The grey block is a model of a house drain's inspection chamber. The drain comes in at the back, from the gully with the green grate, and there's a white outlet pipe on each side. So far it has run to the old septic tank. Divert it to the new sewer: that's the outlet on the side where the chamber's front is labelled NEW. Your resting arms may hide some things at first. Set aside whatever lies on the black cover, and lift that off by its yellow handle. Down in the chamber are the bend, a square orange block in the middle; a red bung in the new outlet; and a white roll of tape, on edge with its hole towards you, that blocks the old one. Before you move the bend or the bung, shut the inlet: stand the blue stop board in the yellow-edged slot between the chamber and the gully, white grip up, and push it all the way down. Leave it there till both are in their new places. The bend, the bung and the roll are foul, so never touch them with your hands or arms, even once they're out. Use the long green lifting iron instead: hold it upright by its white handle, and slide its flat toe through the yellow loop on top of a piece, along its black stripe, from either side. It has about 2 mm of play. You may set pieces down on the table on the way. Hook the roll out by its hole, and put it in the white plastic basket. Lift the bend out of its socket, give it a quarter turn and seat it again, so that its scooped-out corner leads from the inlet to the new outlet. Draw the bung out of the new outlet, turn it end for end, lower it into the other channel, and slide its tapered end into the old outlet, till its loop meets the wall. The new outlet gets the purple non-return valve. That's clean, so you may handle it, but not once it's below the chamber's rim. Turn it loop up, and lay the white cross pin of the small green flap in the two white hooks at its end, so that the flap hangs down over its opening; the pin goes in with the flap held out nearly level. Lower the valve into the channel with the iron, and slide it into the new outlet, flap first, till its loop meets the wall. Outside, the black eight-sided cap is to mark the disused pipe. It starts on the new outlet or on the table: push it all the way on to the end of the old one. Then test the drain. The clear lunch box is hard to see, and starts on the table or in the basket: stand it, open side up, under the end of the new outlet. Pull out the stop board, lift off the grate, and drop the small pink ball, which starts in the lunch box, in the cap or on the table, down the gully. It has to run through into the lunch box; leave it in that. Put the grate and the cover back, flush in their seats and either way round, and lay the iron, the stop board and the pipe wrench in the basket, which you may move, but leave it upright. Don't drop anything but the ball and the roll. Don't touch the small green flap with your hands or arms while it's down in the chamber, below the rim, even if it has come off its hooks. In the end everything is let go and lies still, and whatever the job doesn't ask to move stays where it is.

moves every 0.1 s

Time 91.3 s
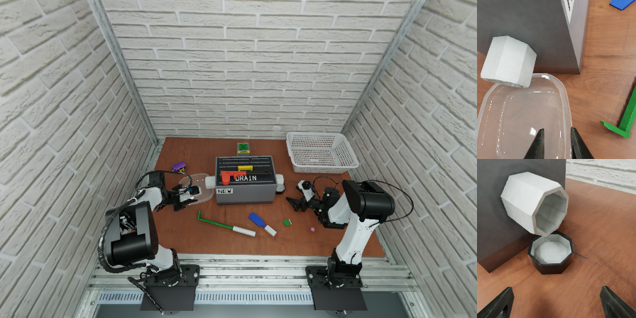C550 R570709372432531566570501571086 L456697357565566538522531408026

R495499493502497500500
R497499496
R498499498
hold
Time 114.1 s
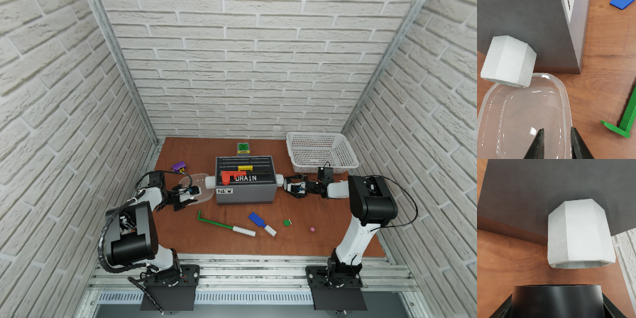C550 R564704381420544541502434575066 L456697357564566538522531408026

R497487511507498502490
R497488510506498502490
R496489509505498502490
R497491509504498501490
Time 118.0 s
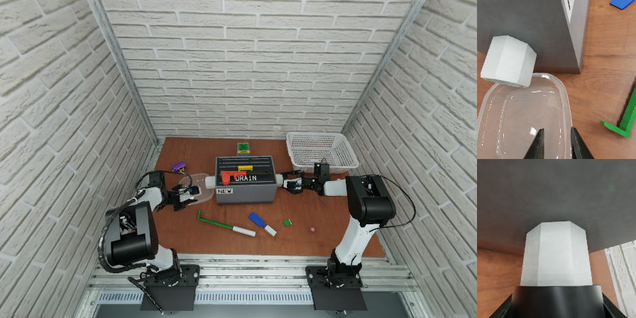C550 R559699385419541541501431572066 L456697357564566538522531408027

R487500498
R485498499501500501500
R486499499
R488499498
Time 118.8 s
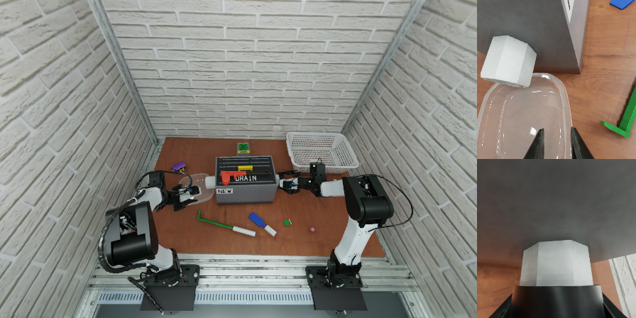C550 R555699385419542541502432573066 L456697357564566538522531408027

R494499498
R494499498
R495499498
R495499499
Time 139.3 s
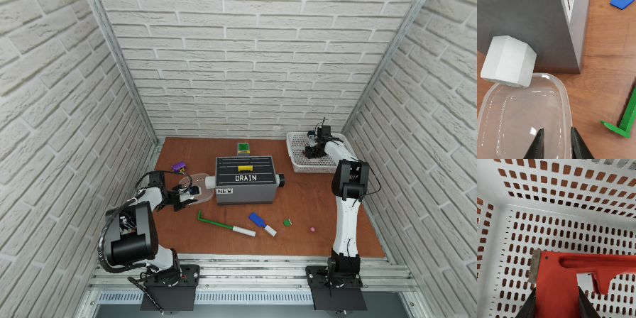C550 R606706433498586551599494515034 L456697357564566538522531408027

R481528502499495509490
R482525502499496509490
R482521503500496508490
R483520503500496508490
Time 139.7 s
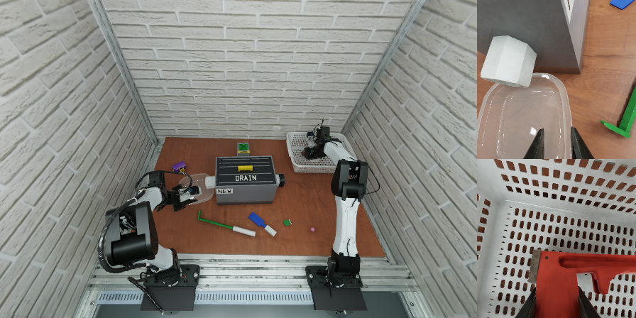C550 R606708433497587550599494515034 L456697357564566538522531408027

R483520503500496508490
R483520503500496509490
R484519502500496508490
R485513500500496508490
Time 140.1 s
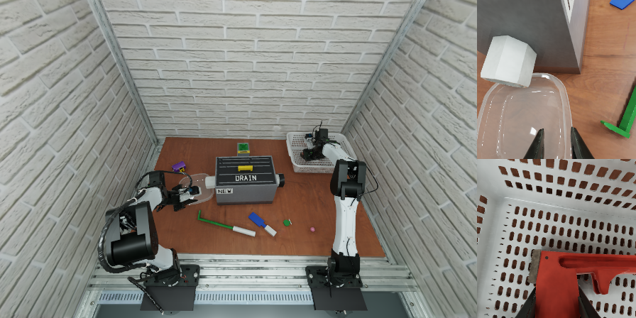C550 R604711434495586550599496516034 L456697357564566538522531408027

R488505500500497506490
R491504498499498505490
R494504497498499503490
R497504497
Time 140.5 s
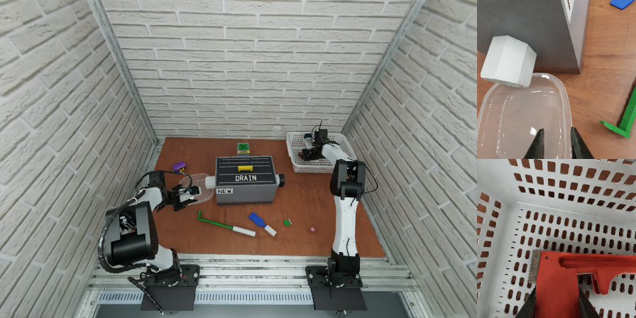C550 R602712434490586551598501518034 L456697357564566538522531408027

R499503497
R500503497
R500503497
R500503497
R500503497
R500503497
R500503497
R500503497
R500502497
R500502498
R500502498
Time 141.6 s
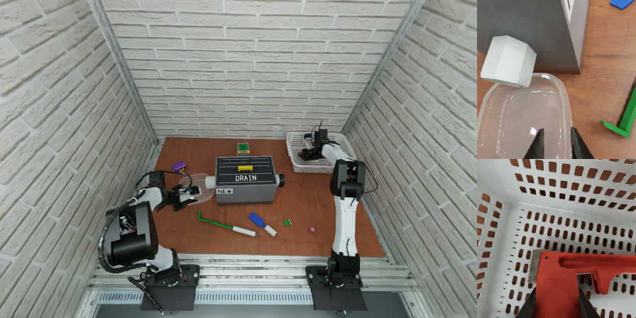C550 R602712434490586551598501518034 L456697357564566538522531408027

R500502498
R500502498
R500502498
R500502498499500500523
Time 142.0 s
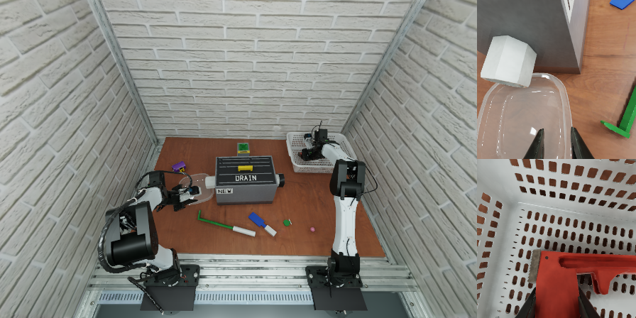C550 R602712434490586550598501518037 L456697357564566538522531408027

R500502498499500500523
R501502498500500500517
R502501500
R503501500
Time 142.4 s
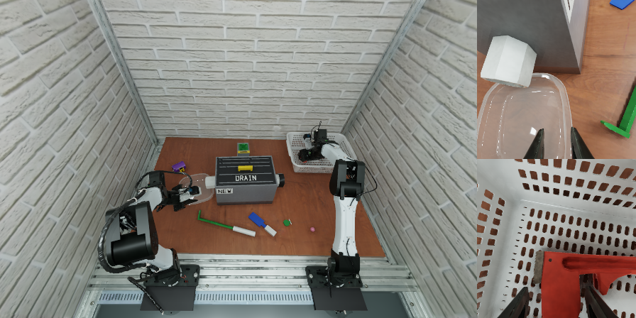C550 R601712434489586550598501518056 L456697357564566538522531408027

R503501500
R504478500503500500500 L494497506496495504500
R504455499505500500500 L489495512493489507500
R503452496503500500500 L482487521490481510500
R503449494502500500500 L479480528489475511500
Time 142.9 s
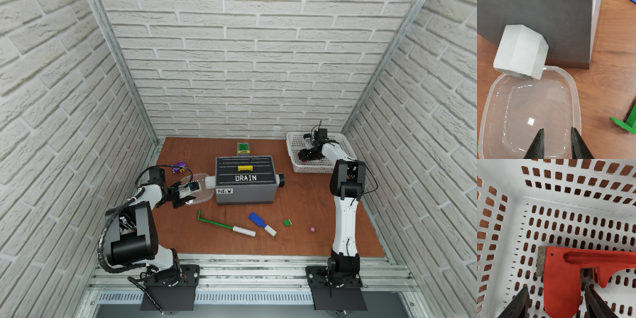C550 R601710433489587548598502519056 L453695361557572540529528408027

R503453496 L479478530487470511540
R503463495502500500500 L480480530487467511540
R503471496 L483481528488464509540
R503475498 L484482528489463508524
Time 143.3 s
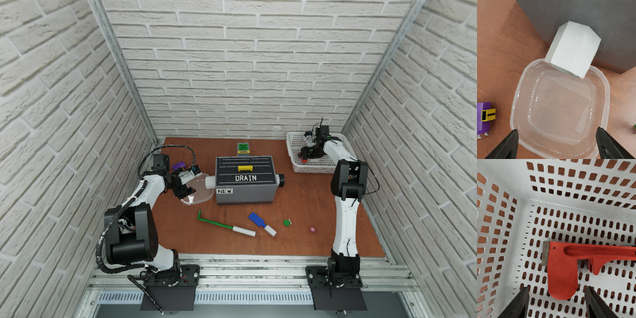C550 R601706431489588547598502519056 L451687370538580546550523417082

R503474501503501500500 L487481528493462507514
R503473502504501500500 L490479529496462506500
R503474503505501500500 L495478528499463505500
R503476502504501500500 L497475529502463504500
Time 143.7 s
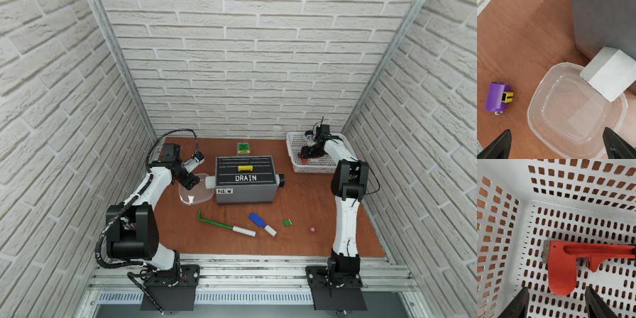C550 R601703431489587547598502519056 L452681378519584551572523435089

R503481502504501500500 L501471531506464502500
R502489501 L505468532510464501500
R500498500 L510466532514465498500
R499504500 L514463532517466496500
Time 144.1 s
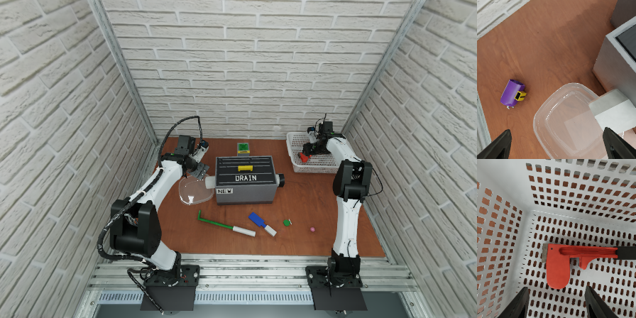C550 R602698432490586551598501519056 L458673385504581559587526458089

R499505500 L516464529518469495500
R499505500 L517464528519471494500
R499505500 L520466524519473493500
R499505500 L522467521519474492500
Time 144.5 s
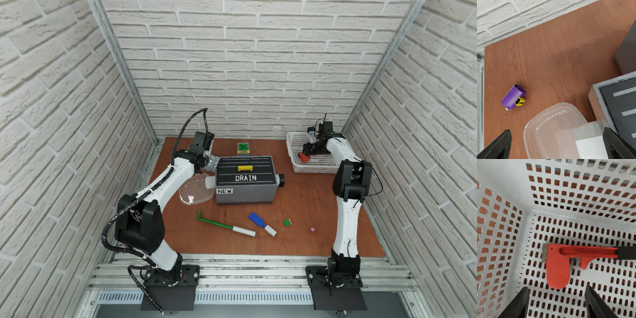C550 R602698432490586551598501519056 L468666390495573568595525480089

R499505500 L527468517520476491500
R499505500 L529468515520478490500
R499505500 L529470512520480490500
R499505500 L528472510519482490500
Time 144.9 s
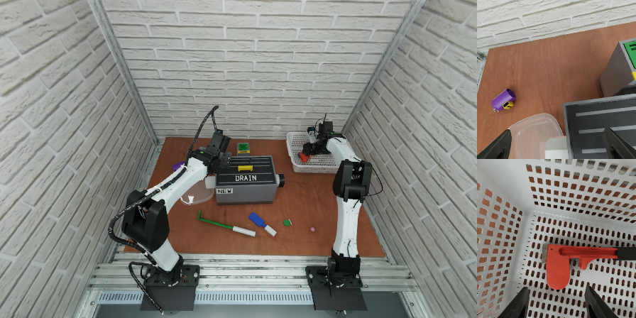C550 R602698432490586551598501519056 L480661391491566575598519496089

R499505499 L530475507518484489500
R500505499 L532477504518485489500
R500505499 L534480501517487489500
R500503499 L534483499516489490500
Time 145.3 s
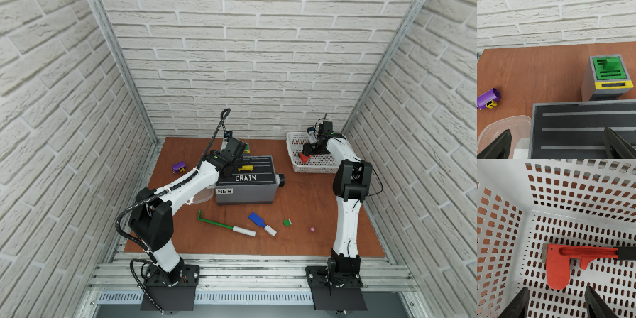C550 R602698432490586551598501519056 L493660389491559580599511503089

R499503499 L530491496513491492500
R500503499 L527498494511492494500
L529500490510494494500
L532503485509497494500
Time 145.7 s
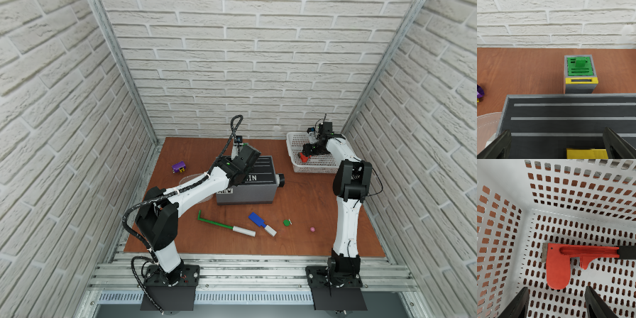C550 R602699431490586550598501518056 L504660384494555583600504504089

L529502484508499495500
L525501485507500496500
L515497493506498497500
L508496498506497498500
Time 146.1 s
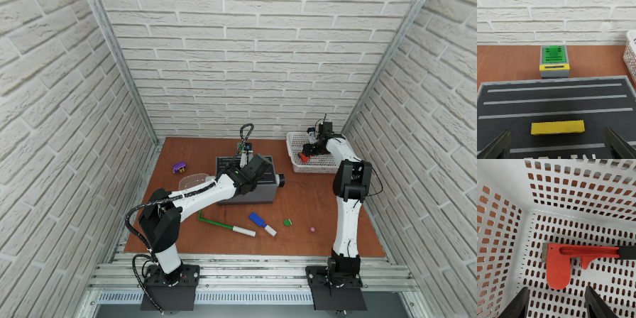C550 R602699432490586550598501518056 L513662378501554584600500498089

L501496502505495499500
L499496504505495500500
L498497504505495500500
L498496504505495500500
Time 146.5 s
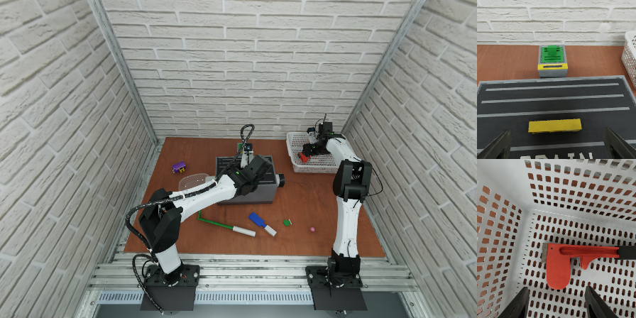C550 R602699432490586550598501518056 L514662377501553585600500499089

L498496504505495500500
L498496504505495500500
L498497504504496500500
L498497503503497500500
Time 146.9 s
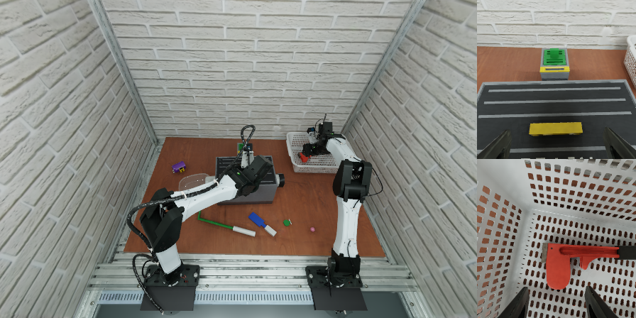C550 R602699432490586550598501518056 L514661378499551586600500502089

L499497502
hold
hold
hold
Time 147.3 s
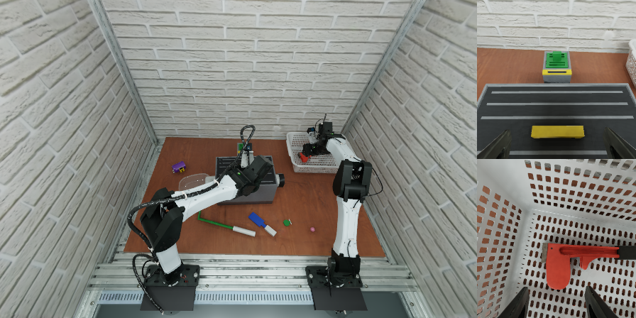C550 R602699432490586550598501518056 L513661379497549587600500504089

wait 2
L500505503
L500510506499502499500
L500515508
L499521508497502500500
L499520507497502501500
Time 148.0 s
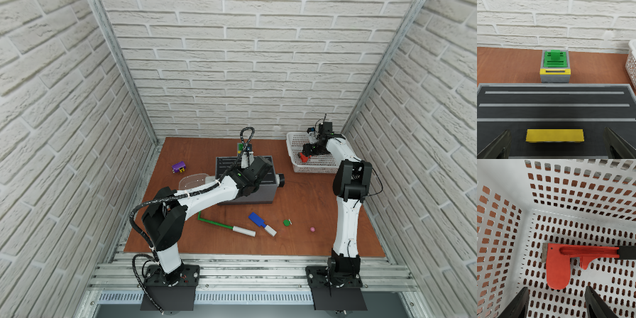C550 R602699432490586550598501518056 L514664380498549587600499504089

L499517506497503500500
L500511503498503500500
L500507502498503500500
L499508503499502501500
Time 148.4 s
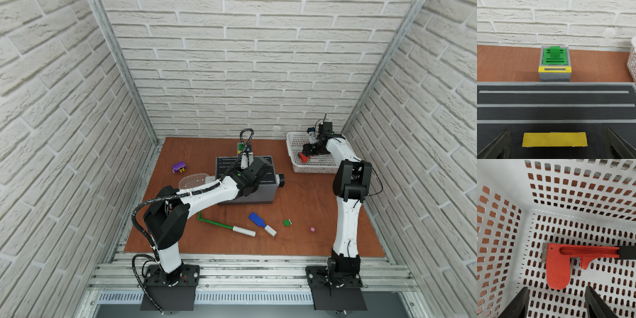C550 R602699432490586550598501518056 L514666381498550587600498503089

L497511504499501502500
L496514504
L496516505
L497515504
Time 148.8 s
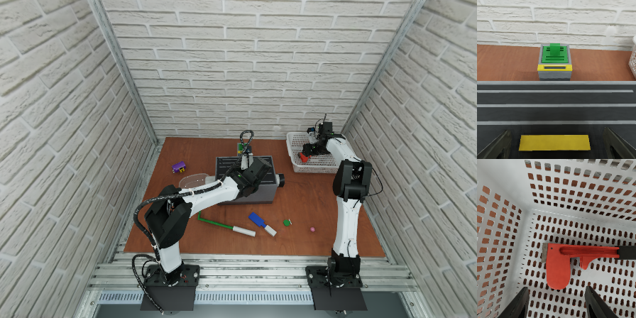C550 R602699432490586550598501518056 L514668382498549587600499503089

L498514504
L498511502
L498508502
L497506501
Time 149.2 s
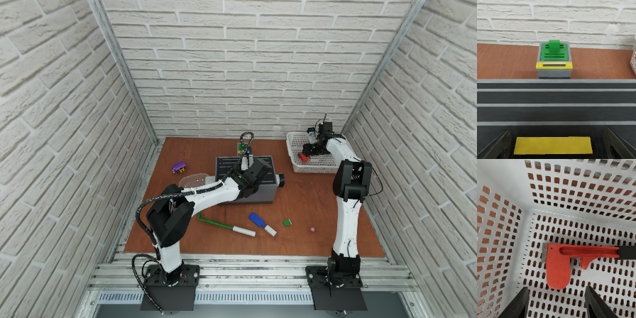C550 R602699432490586550598501518056 L514670382498549587600499503089

L497505501
L497506501
L497506501
L497505501
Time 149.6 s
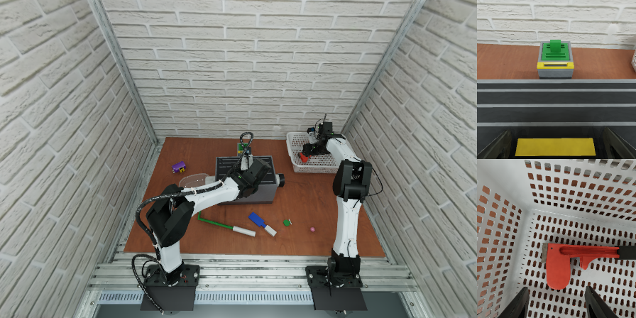C550 R602699431490586550598501518056 L513670383497549587600499503089

L499504500
L500502499
L501501499
hold
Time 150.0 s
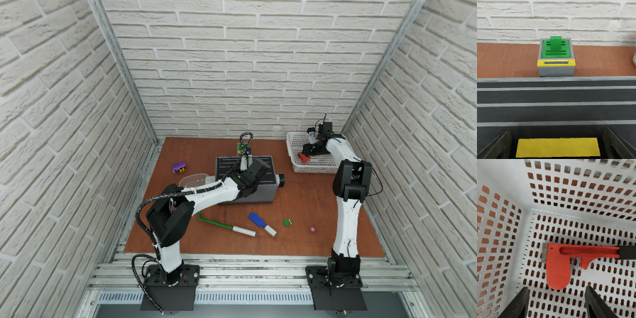C550 R602699431490586550598501518056 L513671383498550586600500502089

hold
hold
hold
L500499500501500499462
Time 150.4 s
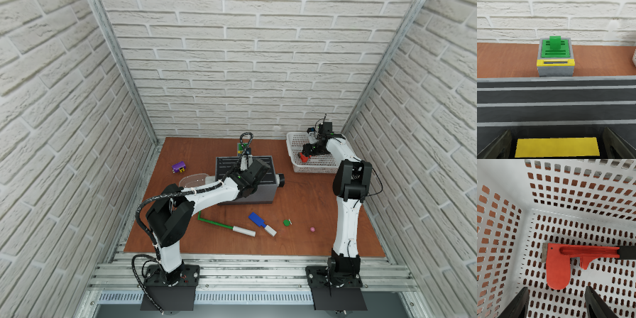C550 R602699431490586550598501518056 L513671383498551586600500502080

L500499500501499499462
L500499500501500499480
L500499500501499499488
L500499500501499499488
L500499500500499499488
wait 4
L499480495502499499490
L498461489503498499490
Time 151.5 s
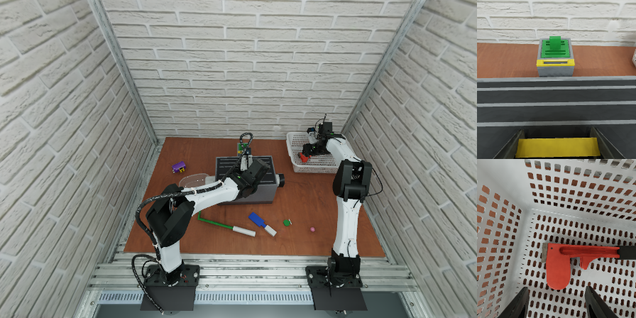C550 R602699431490586550598501518056 L513671383498551586600500502064

L495439485503498499490
L494419480504498499490
L492408488503499499490
L487409500501498500490
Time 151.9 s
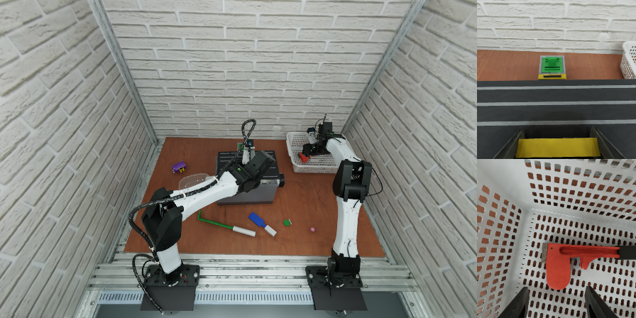C550 R602699431490586550598501518056 L515653379500550587600498502064

L473426517501496500490
L462445529500495501490
L460469536499496501490
L468477538501498500490
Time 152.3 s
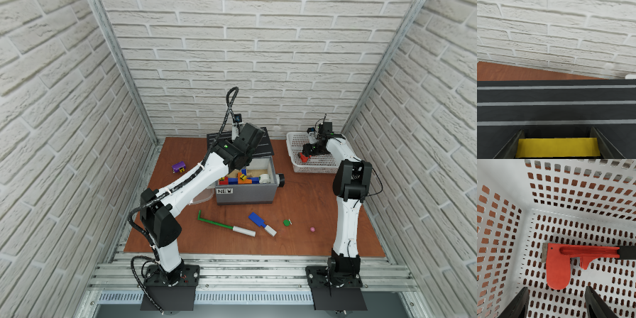C550 R602699431490586550598501518056 L503634390494548588599493511064

L477479533502501498490
L482477530504502498490
L481475530505502497490
L477474533506502497490
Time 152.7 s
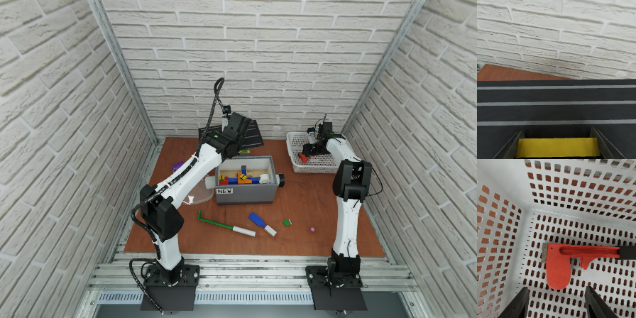C550 R602699431490586550598501518056 L494633399491549587599492514064

L476477534506502497490
L477478533507502498490
L479481532507503498490
L480482533508504499490
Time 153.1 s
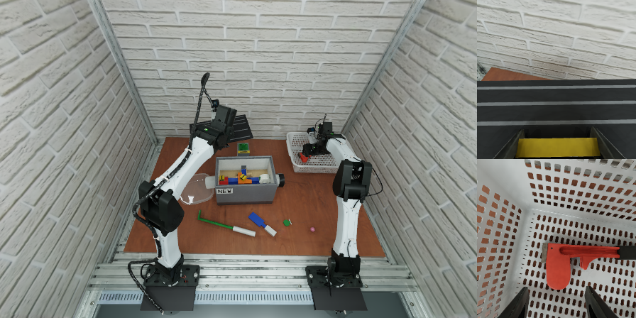C550 R602699431490586550598501518056 L483635409489550586598492517064

L479486534507504499490
L478490534507504500490
L480495532506505500490
L481498531506506500490
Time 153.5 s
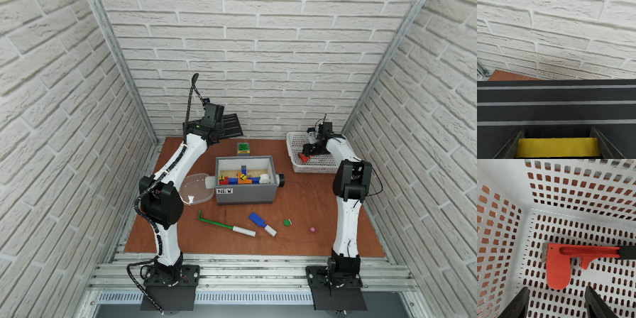C550 R602699431490586550598501518056 L473639417488552585598493518064

L481501530506507501490
L480505531506507501490
L482508529505507501490
L485508528505508501490
